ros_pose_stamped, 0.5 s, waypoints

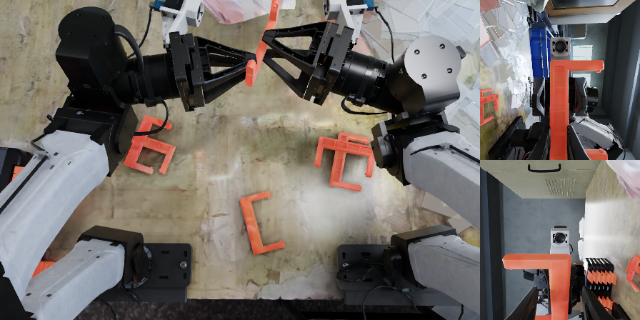R 272 -12 239, 34 94 7, 2 7 -100, 47. L 248 20 241, 18 -98 -7, -2 -8 100, 18. Camera -1 -2 708, 25 6 -97, 1 -100 -6
right_pose: {position: {x: 0.2723, y: -0.0122, z: 0.2394}, orientation: {x: -0.672, y: 0.121, z: -0.125, w: 0.720}}
right_gripper: {position: 0.0467}
left_pose: {position: {x: 0.2483, y: 0.0199, z: 0.2410}, orientation: {x: 0.731, y: 0.053, z: 0.072, w: 0.677}}
left_gripper: {position: 0.0177}

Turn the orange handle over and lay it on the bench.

right_pose: {position: {x: 0.2732, y: -0.0127, z: 0.2401}, orientation: {x: -0.669, y: 0.122, z: -0.122, w: 0.723}}
right_gripper: {position: 0.0000}
left_pose: {position: {x: 0.2484, y: 0.0207, z: 0.2411}, orientation: {x: 0.732, y: 0.056, z: 0.072, w: 0.676}}
left_gripper: {position: 0.0000}
